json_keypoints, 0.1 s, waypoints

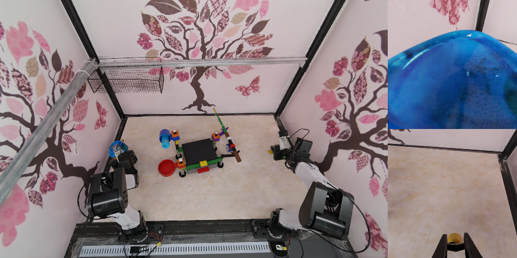R 361 -386 135, 79 10 -60, 13 -99 1, 23. L 360 458 92, 75 57 -34, 60 -80 -3, 75. Camera -125 60 888, 64 -1 -77, -3 -100 -1
{"right": {"points": [265.2, -397.5, 206.6, 357.8, -364.6, 134.4, 363.4, -407.2, 135.0]}, "left": {"points": [270.8, 389.6, 132.8, 389.0, 420.2, 90.6, 331.8, 496.6, 93.7]}}

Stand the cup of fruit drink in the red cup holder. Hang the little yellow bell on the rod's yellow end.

{"right": {"points": [268.4, -394.9, 223.7, 360.2, -367.0, 149.2, 363.9, -404.7, 149.2]}, "left": {"points": [279.6, 389.3, 170.1, 399.4, 423.1, 139.9, 345.6, 494.8, 139.6]}}
